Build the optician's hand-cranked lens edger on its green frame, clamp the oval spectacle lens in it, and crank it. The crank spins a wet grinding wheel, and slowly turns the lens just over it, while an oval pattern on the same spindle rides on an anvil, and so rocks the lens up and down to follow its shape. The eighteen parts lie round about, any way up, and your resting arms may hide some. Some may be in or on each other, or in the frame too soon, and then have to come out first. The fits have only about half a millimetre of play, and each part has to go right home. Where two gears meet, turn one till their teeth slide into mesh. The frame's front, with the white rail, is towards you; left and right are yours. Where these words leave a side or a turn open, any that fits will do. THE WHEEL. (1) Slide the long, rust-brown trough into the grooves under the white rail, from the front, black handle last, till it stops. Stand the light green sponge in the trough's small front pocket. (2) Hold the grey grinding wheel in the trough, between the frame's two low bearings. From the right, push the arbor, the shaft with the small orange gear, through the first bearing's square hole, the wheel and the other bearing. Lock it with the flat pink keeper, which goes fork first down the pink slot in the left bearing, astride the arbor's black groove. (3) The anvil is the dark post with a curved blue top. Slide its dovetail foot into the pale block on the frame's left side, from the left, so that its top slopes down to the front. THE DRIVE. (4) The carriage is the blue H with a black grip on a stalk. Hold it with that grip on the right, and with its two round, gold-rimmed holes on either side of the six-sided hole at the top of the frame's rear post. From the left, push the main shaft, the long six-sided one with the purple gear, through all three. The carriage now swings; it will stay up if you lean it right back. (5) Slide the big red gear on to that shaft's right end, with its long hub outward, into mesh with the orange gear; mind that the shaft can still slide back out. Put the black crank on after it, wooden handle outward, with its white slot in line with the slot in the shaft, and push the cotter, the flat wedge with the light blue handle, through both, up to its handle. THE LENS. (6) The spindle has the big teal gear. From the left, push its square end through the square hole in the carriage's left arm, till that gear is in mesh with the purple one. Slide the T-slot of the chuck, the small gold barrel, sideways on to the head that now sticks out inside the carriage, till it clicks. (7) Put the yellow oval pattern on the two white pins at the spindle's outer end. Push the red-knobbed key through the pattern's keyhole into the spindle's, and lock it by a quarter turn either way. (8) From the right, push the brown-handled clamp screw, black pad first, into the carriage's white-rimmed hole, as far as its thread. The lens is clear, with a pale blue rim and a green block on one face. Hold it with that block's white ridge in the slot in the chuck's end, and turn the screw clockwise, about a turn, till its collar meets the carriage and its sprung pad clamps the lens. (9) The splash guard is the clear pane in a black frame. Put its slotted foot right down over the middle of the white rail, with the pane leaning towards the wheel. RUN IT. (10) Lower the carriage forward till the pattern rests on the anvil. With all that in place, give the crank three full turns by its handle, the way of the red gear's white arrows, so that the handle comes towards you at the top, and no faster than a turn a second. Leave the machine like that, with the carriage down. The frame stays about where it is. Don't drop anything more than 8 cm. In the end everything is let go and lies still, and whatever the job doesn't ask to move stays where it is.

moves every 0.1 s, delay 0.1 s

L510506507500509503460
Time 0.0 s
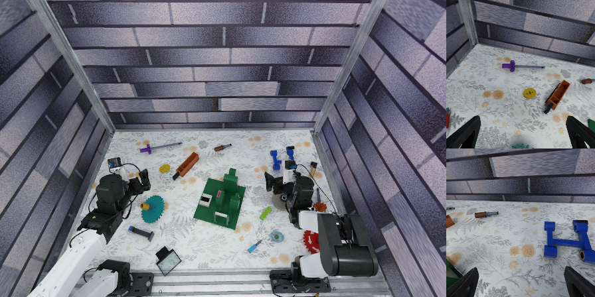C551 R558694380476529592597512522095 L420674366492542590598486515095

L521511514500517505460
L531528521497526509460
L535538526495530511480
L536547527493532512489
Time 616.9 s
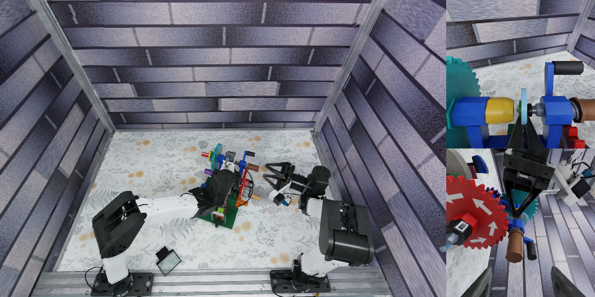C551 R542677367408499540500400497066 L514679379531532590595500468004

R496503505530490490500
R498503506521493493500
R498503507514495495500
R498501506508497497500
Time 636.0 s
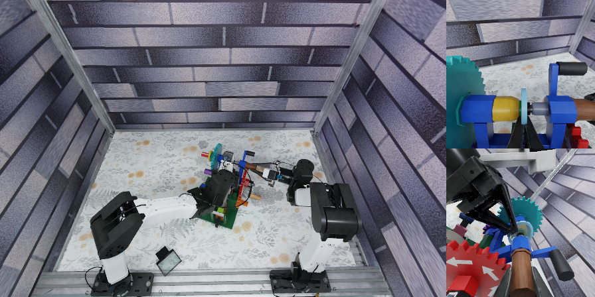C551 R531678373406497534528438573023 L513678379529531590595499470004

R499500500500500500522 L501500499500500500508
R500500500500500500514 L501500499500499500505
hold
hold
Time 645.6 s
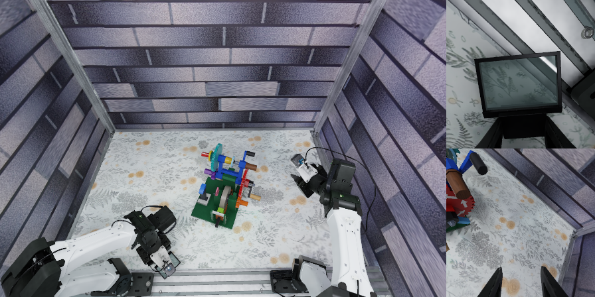C551 R569668362473555579577463552044 L446721302507599490427498432045

L504485506503500498490
L503490504
L503493504
L504493505
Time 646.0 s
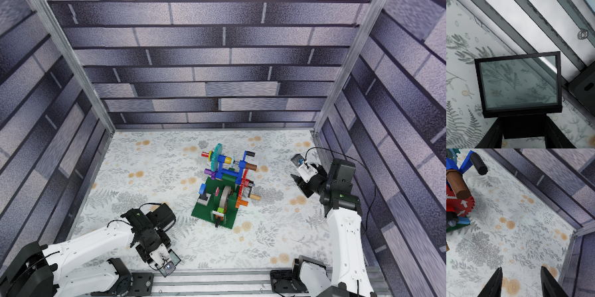C551 R569668362473555579577463552044 L447719302507599490427499432045

L504493505503500499490
L504493505503500499490
L504494505503500499490
L502497504
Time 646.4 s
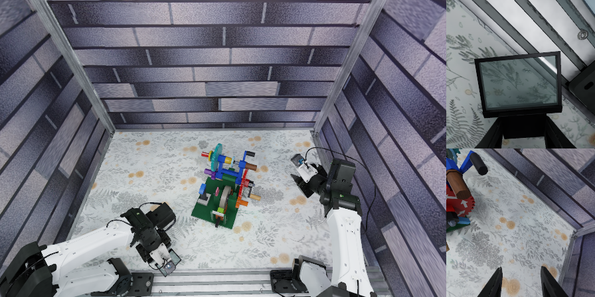C551 R569668362473555579577463552044 L448718303508599492427501432045

L500499502
hold
hold
hold
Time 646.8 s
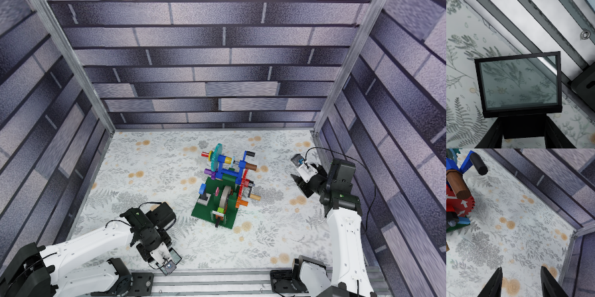C551 R569668362473555579577463552044 L448717303508599493427501432045

hold
hold
hold
R484497495491498509486 L509491508501495494490
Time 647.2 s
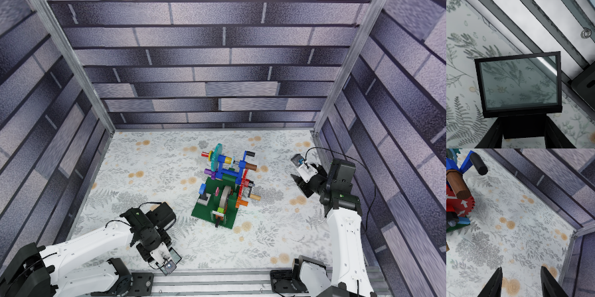C551 R569668362473555579577463552044 L448717304508599493427501432045

R469494489483496517486 L518483515502491489490
R450479488476492525492 L532468529506486482490
R440466488473490530500 L541459538508482476490
R435458490472489532500 L547453545510481473490
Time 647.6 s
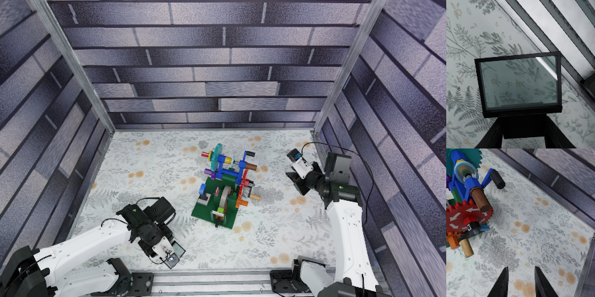C551 R557662361457561567576485563030 L454709311520598501435514425045

R435458490471489532500 L548451547511480471490
R438460490472489530500 L548449548511480471490
R441461491473489529500 L548447550512480470490
R448464492476490525500 L548444552513480470490
